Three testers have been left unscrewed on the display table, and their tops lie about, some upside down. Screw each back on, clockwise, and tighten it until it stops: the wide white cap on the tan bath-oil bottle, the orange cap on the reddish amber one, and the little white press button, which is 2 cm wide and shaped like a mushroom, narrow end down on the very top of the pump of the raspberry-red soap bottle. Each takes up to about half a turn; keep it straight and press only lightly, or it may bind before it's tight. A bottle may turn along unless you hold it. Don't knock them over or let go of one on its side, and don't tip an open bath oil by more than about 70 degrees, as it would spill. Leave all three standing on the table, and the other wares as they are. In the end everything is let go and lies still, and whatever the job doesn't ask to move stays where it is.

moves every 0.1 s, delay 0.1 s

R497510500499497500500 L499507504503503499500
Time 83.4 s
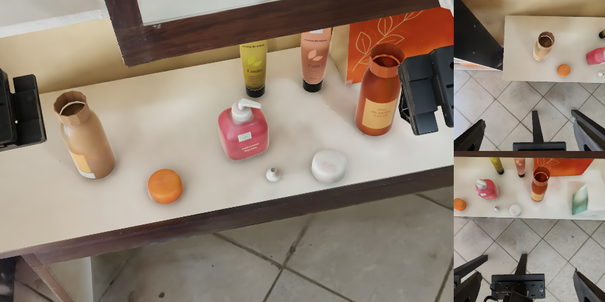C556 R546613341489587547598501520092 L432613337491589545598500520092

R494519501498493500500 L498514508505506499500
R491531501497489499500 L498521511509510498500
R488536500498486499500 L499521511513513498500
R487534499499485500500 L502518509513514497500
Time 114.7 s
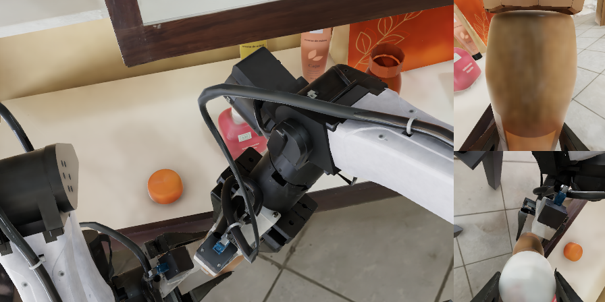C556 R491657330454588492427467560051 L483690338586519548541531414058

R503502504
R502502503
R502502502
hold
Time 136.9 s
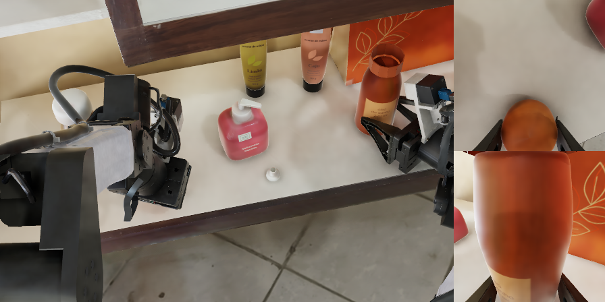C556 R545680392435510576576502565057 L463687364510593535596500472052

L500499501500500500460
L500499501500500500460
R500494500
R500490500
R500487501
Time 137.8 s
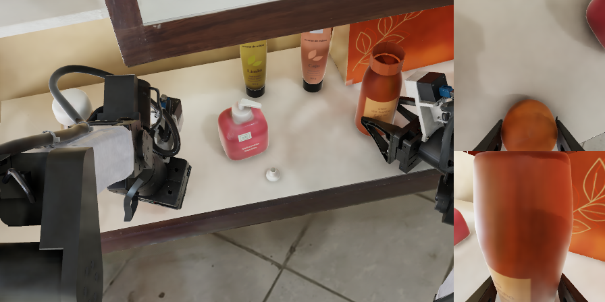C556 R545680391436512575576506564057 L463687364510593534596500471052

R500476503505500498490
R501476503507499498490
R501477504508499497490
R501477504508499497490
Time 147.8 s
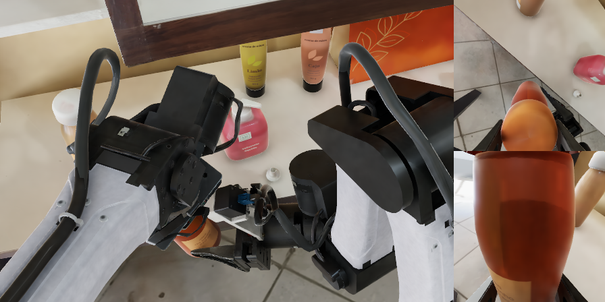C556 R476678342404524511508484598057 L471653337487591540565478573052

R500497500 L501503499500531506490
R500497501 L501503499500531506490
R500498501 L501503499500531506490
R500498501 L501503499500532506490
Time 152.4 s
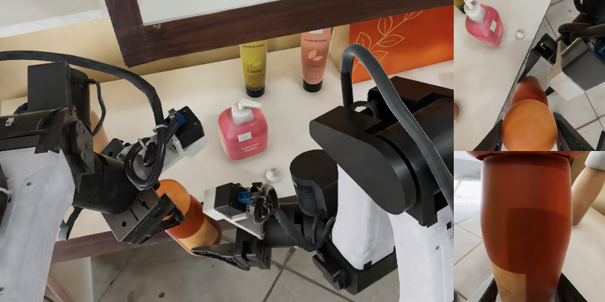C556 R477678343404524514510484598056 L471653339541587527554501416051

R498498496502497501490 L500500500500500500490
R499499496501497501490 L501502497
R499501498 L501504500
R500502498 L501504500
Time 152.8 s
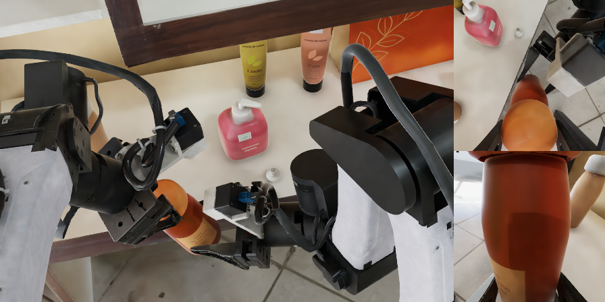C556 R477677342404523513509483598056 L470653338541587528553502415051

R500502498 L501504500498501499514
R500502498 L501504500498501499511
R500502498 L501504500498501499509
R502508503498503497490 L501503502
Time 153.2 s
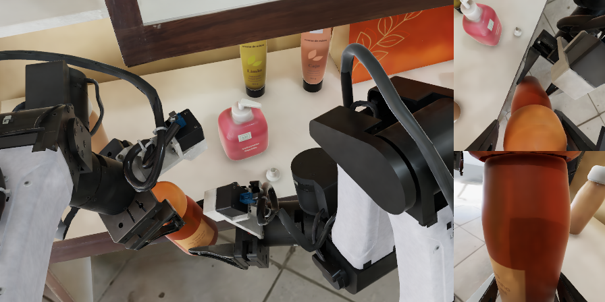C556 R476675341402520509505482598056 L471653338541587527553501415062

R502509505499504497490 L501502502
R502508505499504497490
R503506505499505497490 L499493501
R503505506499505497490 L499486500
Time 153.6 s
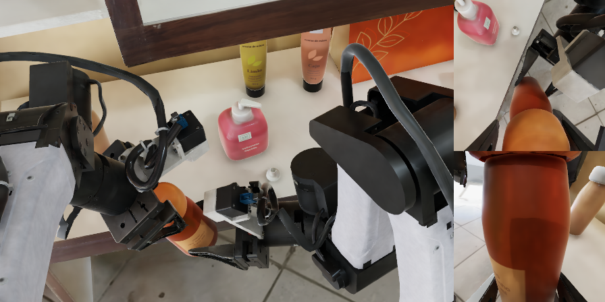C556 R476675341402520509505482598056 L471654338541588525553499415062

R503504506499505497490 L497471498
R503503507499505498490 L495457499
R512494513499508501490 L496464503505500500500
R520486517498512504490 L498477504505501500500
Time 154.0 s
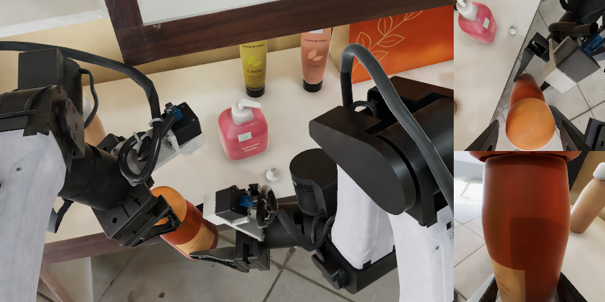C556 R476676340403521507504482598056 L470648336541588522553497415062

R531481524498515505490 L500487502503501499500
R536480530496517506490 L500489501503500499500
R538480532496518507490 L499491500
R529488524494515505490 L499491501
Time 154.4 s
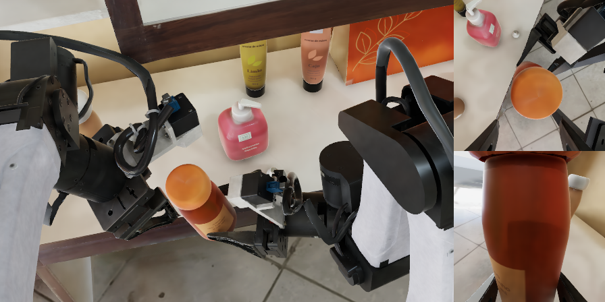C556 R484670346403515517514480597056 L470646337541588524552499415062

R529495525492514503490 L500491501
R532497530493515503490 L501492501
R538496537493518504490 L502494500
R530497532494515503490 L502496500
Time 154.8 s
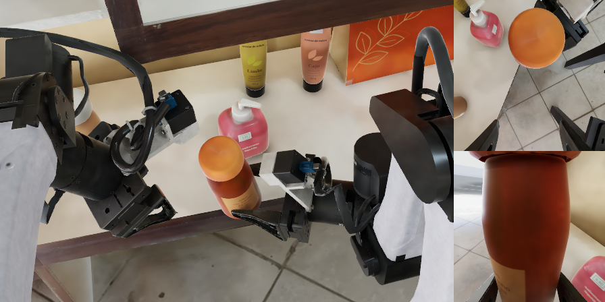C556 R493668352404511527525483595056 L469644337541588525553499415062

R529499533494515503490 L508504502502498499484
R533502535493516503490 L514512504503494498484
R539503540492518503490 L519522503502491498492
R532504534492516502490 L517525496496491497500
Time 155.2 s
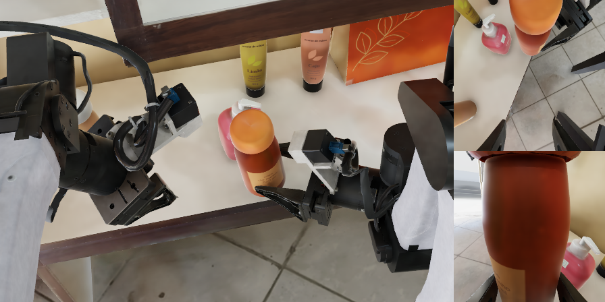C556 R502666360407508536535485592056 L471643340541585533554507416046

R533506533492516502490 L516528496494489498500
R536509534491516503490 L516530500495488498500
R542510539491519503490 L517533500496487499500
R535509533491517503490 L511529497495488499500
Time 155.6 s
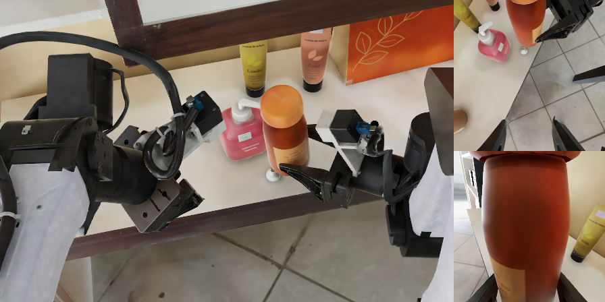C556 R511666367411507545544487589056 L478648341542583538559507419046

R535510531492517503490 L510529498494488499500
R539512532491517503490 L512529503495488499500
R545512537491519503490 L515533504495488500500
R538509532492517503490 L510531501494489500500
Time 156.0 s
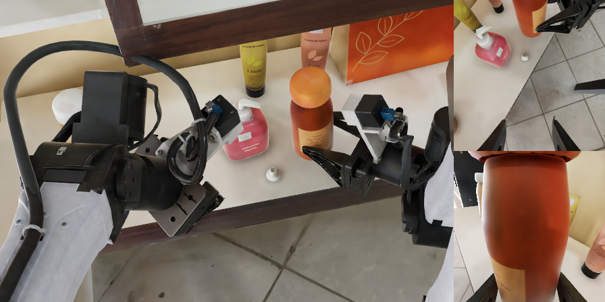C556 R520668375416507554553491584056 L483653344541581543565507424046

R538511531492517503490 L508534502492488501500
R541515532491518504490 L509535506493488501500
R547516536491520504490 L512538507493488500500
R540514530492518503490 L507535502493490501500
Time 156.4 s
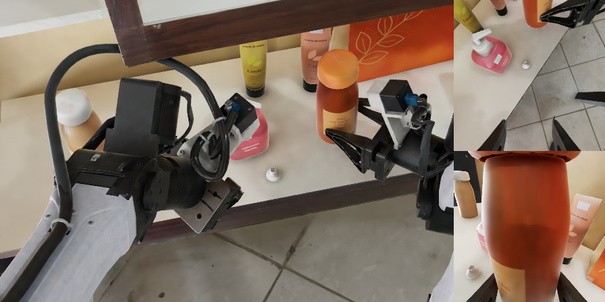C556 R530670382421507561561493579056 L488657348540579546570506429046

R539515529492518503490 L509537506493488501500
R541518530492518503490 L514538514494487501500
R538517527492517503490 L510537509493488501500
R530517520493515503490 L508537511493487501500
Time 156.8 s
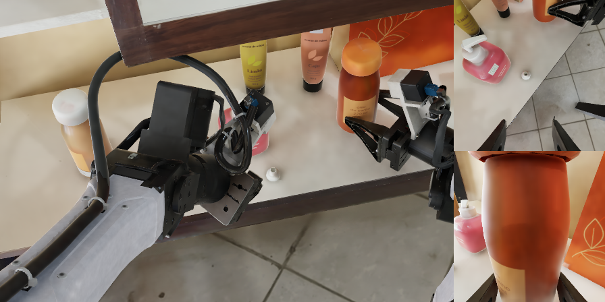C556 R538673388426507567567496574056 L494664353538579548575504434046

R521517514494513502490 L510533517495487500500
R517516511494511502490 L509532513494489501500
R518513511495511502490 L508527514495489501500
R518509512496511501490 L509516519499490500500
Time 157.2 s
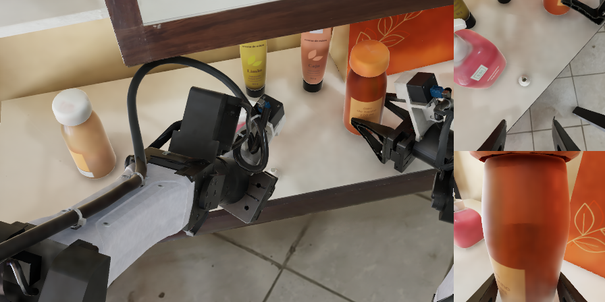C556 R540676389428508569569498573056 L497673357534581547580500441046

R518509512495511502490 L510514520500490500500
R517509511495511502490 L508515515499491500500
R517509511495511502490 L505514512499492500500
R517509511496511501490 L504512510499493501500
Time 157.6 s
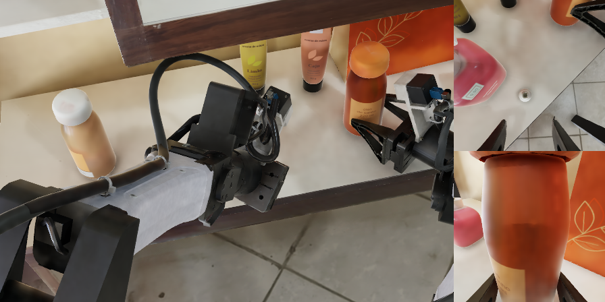C556 R540677389428508569569498573056 L501676362533581549584498445046

R517508511496511501490 L504511509500494501500
R517508511496511501490 L505511508500494501500
R517507511496511501490 L505512507500495501500
R517507511496511501490 L505512507499495501500
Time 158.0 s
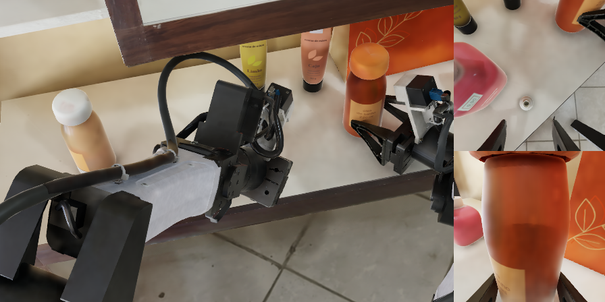C556 R540678389428508569569498573056 L502677365532580550585498448046

R517508511496511501490 L504512507499495501500
R517508511496511501490 L503510506500495501500
R516506510496510501490 L502508503500496501500
R513503508497508501490 L502507502500497502500
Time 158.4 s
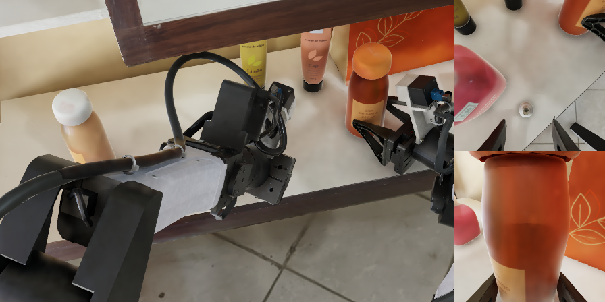C556 R541679390430509571571500570056 L503679367532580550586497450046

R508501506498505500490 L501508501499497502500
R504501503 L501508501500497502500
L501508501499497502500
L500507500
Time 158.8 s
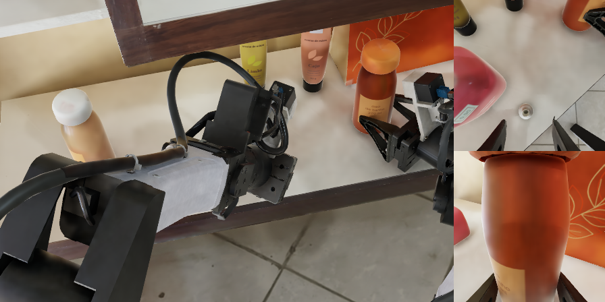C556 R544680392434510575575502566056 L503679367531580551587498451046

L499504500
hold
hold
hold
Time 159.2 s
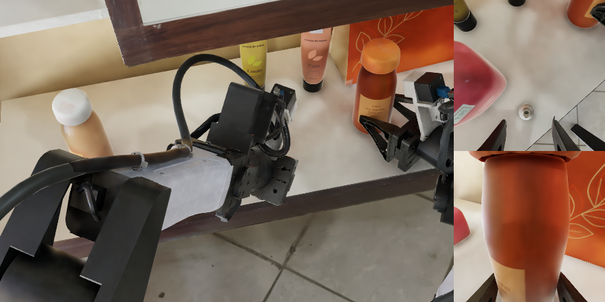C556 R544680392434510574575502566056 L503680367529581551588498453046

hold
hold
hold
R500500499501500500536
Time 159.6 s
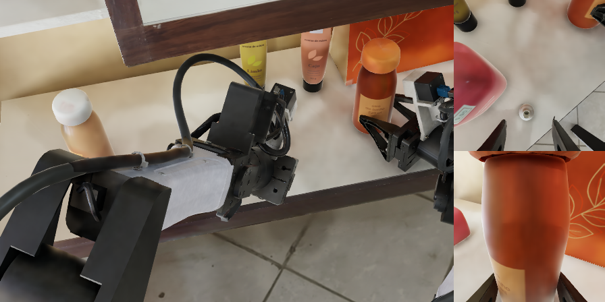C556 R544680392434510574575502566056 L503680367529581551588498453046

R500500499501500500536
R500500499501500500528
R499501499
R499502499
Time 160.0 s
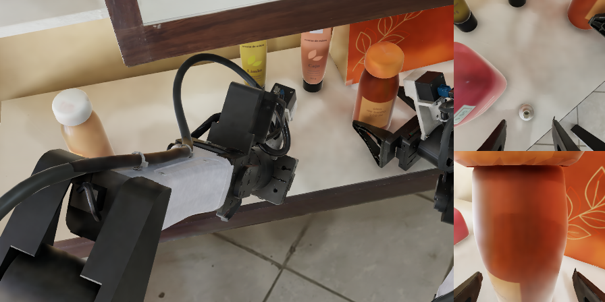C556 R544679392434509575575501566090 L503680367529581551588498453046

R499502499
R499503498
R504501493 L498502501501500500500
R509499487498500500500 L495504503502500501500
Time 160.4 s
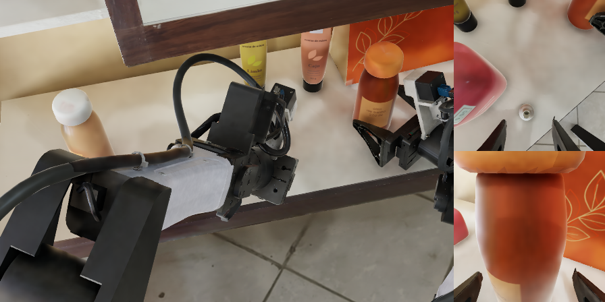C556 R545679392435509575575500566090 L503680367529581551588498453046

R515497478497500500500 L495509504
R515491474 L495514502
R512488476502497497500 L496517500
R507490478502496497500 L496516498
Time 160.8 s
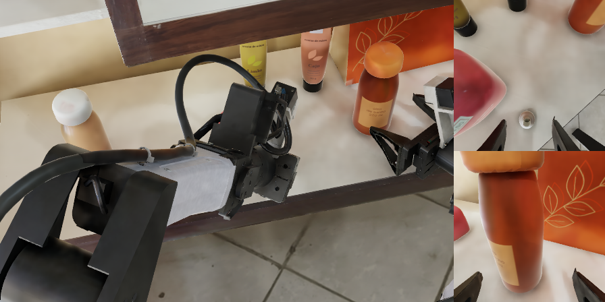C556 R551678387438512577578504562090 L504681369530579553588499453046

R504491481503496497500 L495514497
R503492483503496498500 L494512496
R501494485502496499500 L494511496
R500495486502496499500 L494511495
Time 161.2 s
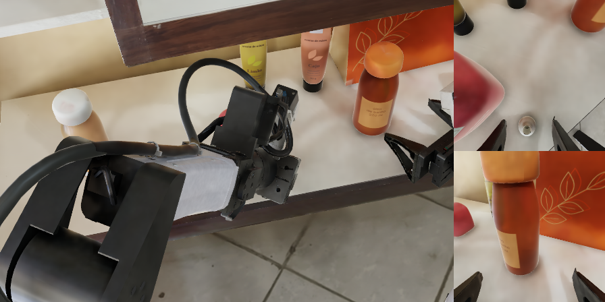C556 R555676383438513578578503562090 L505683370530579553588499453046

R499495487502496499500 L494512495
R499495487502496499500 L494511495
R499494488502496499500 L494512494
R498494489502496499500 L494511494
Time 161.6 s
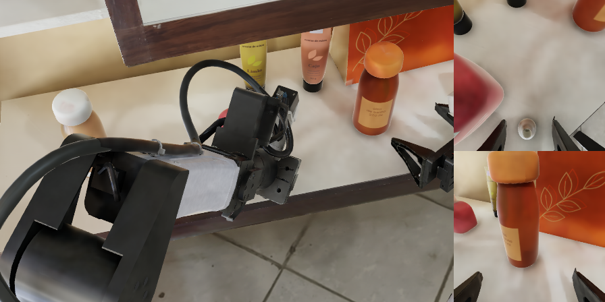C556 R557676380438514577578503562090 L505684370530579553588499453046

R497495492503497499500 L493510494
R496496494503497499500 L493510493
R495497494502497500500 L493510493
R495498494501497501500 L493509493
